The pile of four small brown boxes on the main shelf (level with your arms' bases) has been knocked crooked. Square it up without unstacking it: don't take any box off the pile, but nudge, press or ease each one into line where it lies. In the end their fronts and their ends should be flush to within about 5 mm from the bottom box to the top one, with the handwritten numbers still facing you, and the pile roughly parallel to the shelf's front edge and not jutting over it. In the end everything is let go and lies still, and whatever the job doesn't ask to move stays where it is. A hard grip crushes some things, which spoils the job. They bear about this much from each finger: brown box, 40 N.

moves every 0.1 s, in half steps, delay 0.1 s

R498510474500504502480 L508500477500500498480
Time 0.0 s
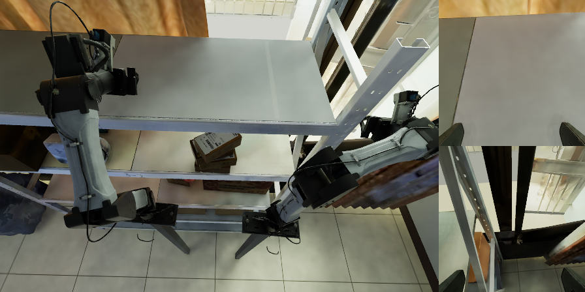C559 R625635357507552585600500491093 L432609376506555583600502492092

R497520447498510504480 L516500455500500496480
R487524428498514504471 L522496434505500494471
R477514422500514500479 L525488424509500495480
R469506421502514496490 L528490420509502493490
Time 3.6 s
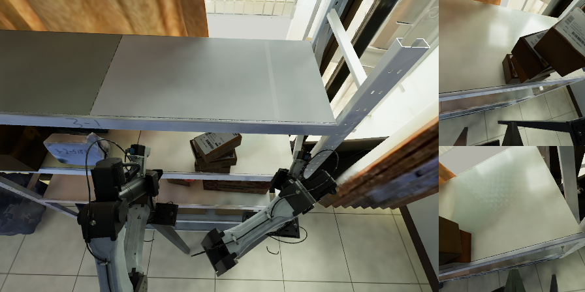C559 R555677334491561578591537482000 L458662325543561567590463476000

R458532522494484526500 L532556523490514479500
R462530519492486525500 L530554525488514479500
R460532520489486529500 L529548535490514477500
R460534524487484529500 L528544545490514475500
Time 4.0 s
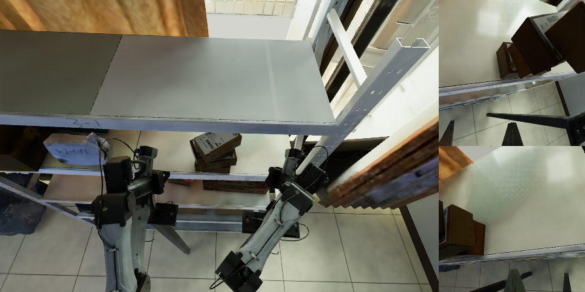C559 R549682337474561575589545494000 L461674329551561560585454475000

R458534522487484527500 L526544543486512475500
R454534522485484527500 L524546546484510474500
R449534525483484527500 L521546550483508472500
R452532524483486527500 L520544544481506472500
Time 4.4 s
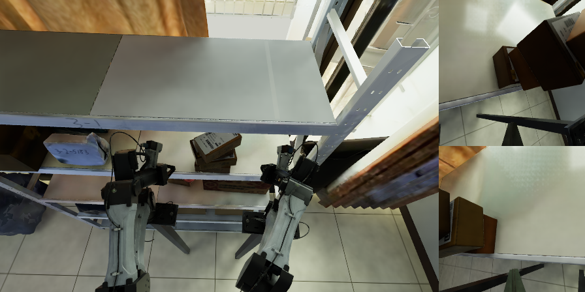C559 R542687342458560568584555503000 L463682339559559555579445474000

R451536526481486530500 L520548542477506470500
R451538532481486532500 L518546546477504468500
R451532526481486532500 L515542536475504469500
R452528520483486533500 L515540530475502471500
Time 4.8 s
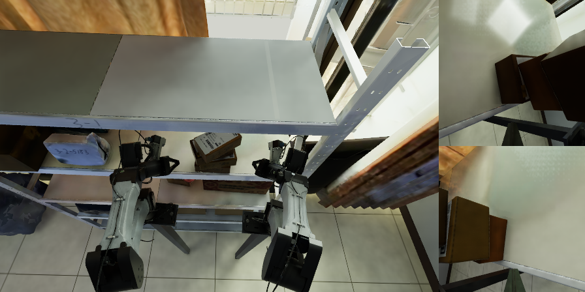C559 R535694349445559559576565507000 L465691349567557548572433479000

R458520520487486531500 L515532532480502474500
R460518518489488529500 L515528528480502474500
R465514513489488527500 L514526517480502476500
R473502506494492520500 L513512507488502483500
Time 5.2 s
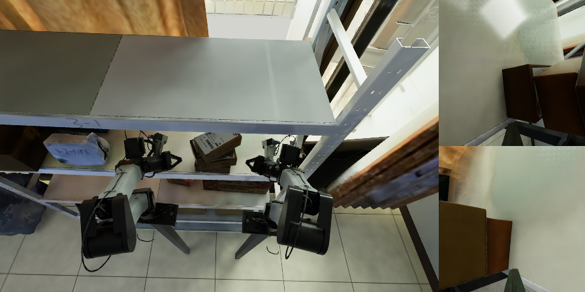C559 R530699353434555551567574506000 L466698355572554542564425486000

R478500504496492518500 L512506505491502485500
R481494510501492514500 L511502511495502485500
R481498506497492514500 L511506511493502485500
R481496508499494514500 L511504507493502487500
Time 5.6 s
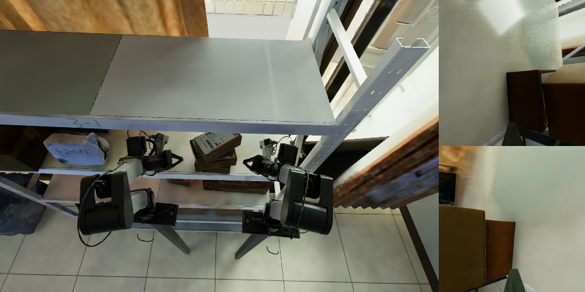C559 R528701354429552547561579505000 L466701357575553540561421491000

R485492513503494512500 L509502507495502487500
R485494511501494512500 L509502509495502487500
R485494509499494512500 L509502511495502487500
R487490509501494510500 L509496507497504490500
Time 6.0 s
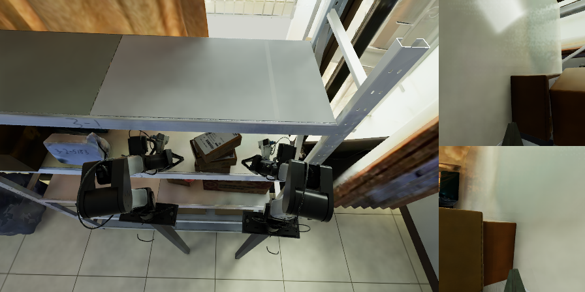C559 R527703355426549546558581506000 L467704359576552538558419494000

R489486509503496508500 L508490505501502492500
R491484509504496504500 L507486507503502492500
R491484509504496504500 L505484507503502492500
R493486507504496504500 L506486505503504492500
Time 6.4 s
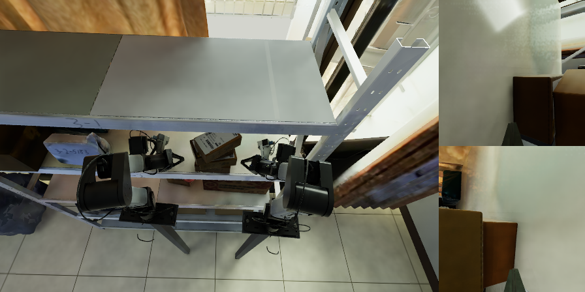C559 R526703355425548545556583506000 L467705359577552538557418496000

R495486510 L508486505503504494500
R493486509 L508486505503504494500
R495486510 L506486505505504494500
R495486510 L505486507505502494500
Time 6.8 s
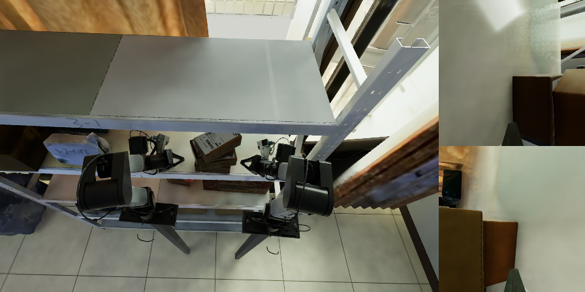C559 R526703355424548545556583506000 L467705359577551538557418496000

R495486510 L506486505505504494500
R495486510 L506486505505504494500
R495486510 L506486505505504494500
R495486510 L506486505505504494500
R495486510 L506486505505504494500
R497488510 L506486505505504494500
R499490510 L506486505505504494500
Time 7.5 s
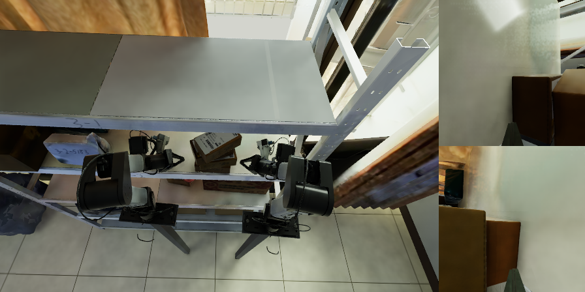C559 R526703355423547544555583506000 L467705359577551538557418496000

R501492510 L506486505505504494500
R501492510 L506488505
R501492508 L503490506
R501492508 L501492506
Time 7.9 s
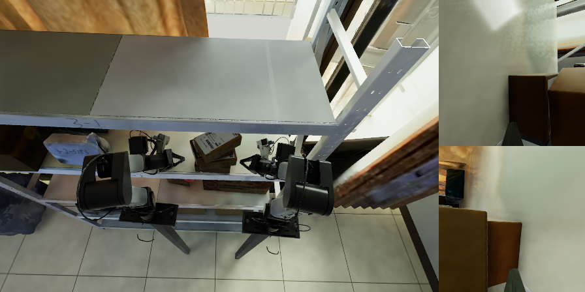C559 R525702355423547544554584507000 L468704359579549537555416495000

R501492508 L499494508
R501492508 L499494508
R501494508 L499494508
R499494506 L499494508
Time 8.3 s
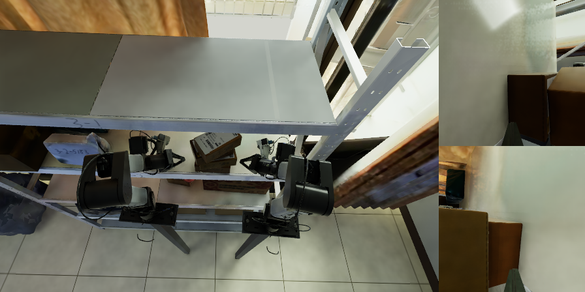C559 R526702355423546544554584507000 L468704359579549536554416495000

R500496504 L499494508
R500498502 L499494508
R479504510500490496500 L525500516502512504500
R462510515501482492500 L546504522499524506500
R458514520501480490500 L552508525497526508500
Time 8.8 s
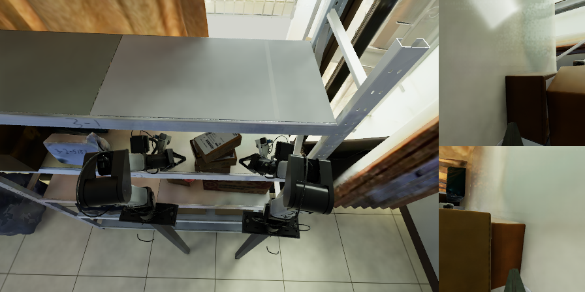C559 R523702356421546541554584509000 L470704359581549533554416492000

R466510517505486486500 L542506520505518515500
R473506513509490485500 L533502513514512521500
R485504511507496487500 L517500510512504519500
R491500505505498492500 L509496507509502511500
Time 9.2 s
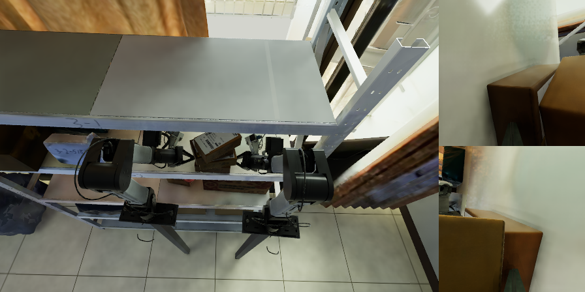C559 R516703357419549533556581517000 L478705360582553522556419482000

R490496499504496498500 L508492505506502503500
R486494495504494502500 L510490499504504500500
R483492490502492504500 L515488495502506498500
R481490488501490506500 L517486494502508496500
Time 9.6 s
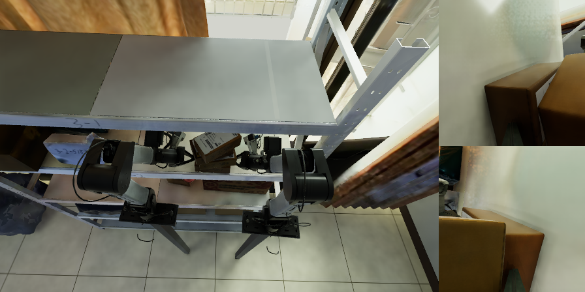C559 R516703357420550533558580518000 L479705360581554522558421480000

R477490484501488506500 L519484490503510494500
R474488481501486508500 L521484486501512492500
R476488482501488508500 L521484486501510492500
R476488482501488510500 L521484486501510492500
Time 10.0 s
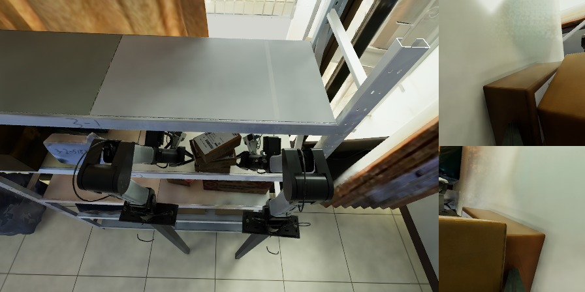C559 R515703357420551532558579518000 L479705360581555522559421480000

R476488482499488510500 L519484486501510492500
R476488482501488510500 L519484486501510492500
R476488482501488510500 L521484486501510492500
R476488480501488510500 L519484486501510492500
R476488480501488510500 L519482486501510492500
R476488480501486510500 L519482486501510492500
R473486487506488499500 L521482490506510497500
R473486493513490491500 L522480496512510501500
R472484495515490487500 L522480496512510501500
R472484497517492488500 L524480496514510501500
R470484499519492486500 L526478498514510503500
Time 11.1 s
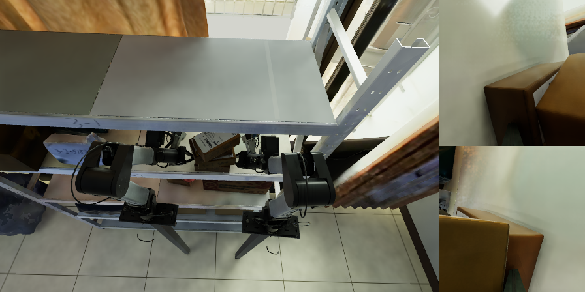C559 R515704358426557536566572522000 L479705361578558525563426477000

R470482501520492484500 L526478498516510503500
R470484495515490491500 L526478496512512499500
R471484491510488501500 L527478492507512495500
R471482487505486507500 L527478491505512490500
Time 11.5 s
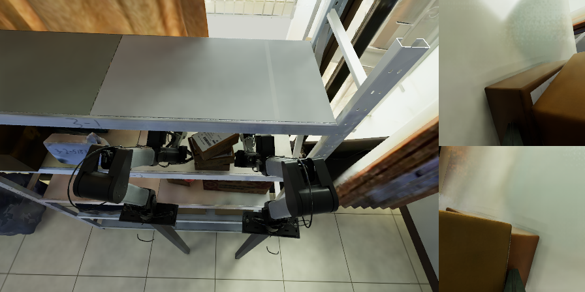C559 R515704360433562542574563525000 L479705362574561528567430475000

R471482485503486508500 L527478491505512490500
R471482485503486510500 L527478489505512490500
R471482485503486510500 L527478489505512490500
R469482485503486510500 L527478489505512490500
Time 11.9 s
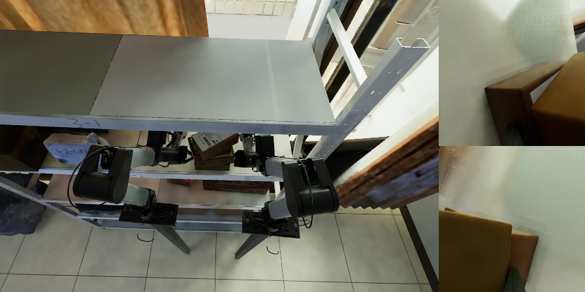C559 R515704360434562542574562525000 L479705362574561528567431474000

R469482485503486510500 L527478489503512490500
R471482485503486510500 L527478489503512488500
R498490496501498506500 L504486498501502494500
R525500508500510500500 L483496508498492498500
R529502509500512500500 L479498510498490500500
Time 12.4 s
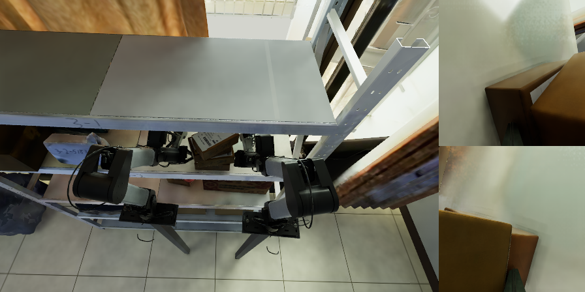C559 R515704360434562542575562525000 L479705362574562528568431474000

R532498505493516511500 L480492504493486489500
R532494499484518523500 L480488498490484479500
R531494491479522532500 L483484492485482470500
R527494487474520538500 L484484482479482466500
